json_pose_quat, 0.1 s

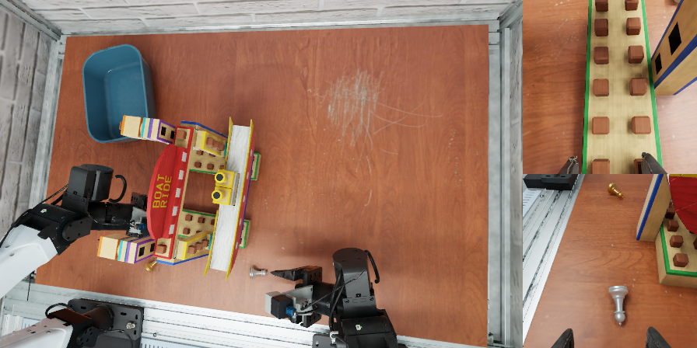R 136 -121 67, -4 89 -45, 100 3 -1, 51. L 256 134 58, -2 -68 -73, -100 8 -5, 42. Camera 318 -181 696, 9 17 -98, 7 -98 -17
{"right": {"position": [0.136, -0.121, 0.067], "rotation": [0.379, -0.594, -0.612, -0.359], "gripper": 0.051}, "left": {"position": [0.256, 0.134, 0.058], "rotation": [0.252, 0.626, -0.689, 0.264], "gripper": 0.042}}

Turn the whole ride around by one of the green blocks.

{"right": {"rotation": [0.379, -0.594, -0.612, -0.360], "gripper": 0.052}, "left": {"position": [0.243, 0.128, 0.055], "rotation": [0.278, 0.628, -0.680, 0.259], "gripper": 0.084}}
